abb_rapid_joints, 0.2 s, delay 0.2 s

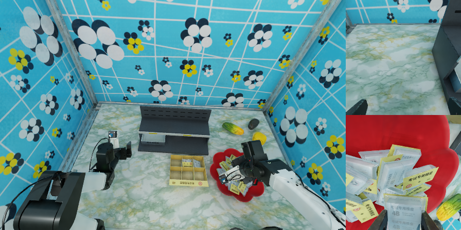R joints 12 71 44 -39 2 -105, 276 -252 90, 41 6 -91, 81 44 39, 37. L joints -1 89 22 43 -2 -2, 388 304 82, 92 2 -40, 3 -100 1, 93. Camera -51 45 797, 67 0 -74, 3 -100 3
T_ROB_R: MoveAbsJ [12.1,70.6,44.4,-38.9,1.8,-104.9], vmax, fine, tool0;
T_ROB_R: g_MoveTo 37.1;
T_ROB_L: MoveAbsJ [-1.4,88.8,22.1,43.2,-2.1,-1.8], vmax, fine, tool0;
T_ROB_L: g_MoveTo 92.8;

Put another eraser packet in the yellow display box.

T_ROB_R: MoveAbsJ [35.2,89.0,66.0,-57.0,8.8,-69.8], vmax, fine, tool0;
T_ROB_R: g_MoveTo 33.5;
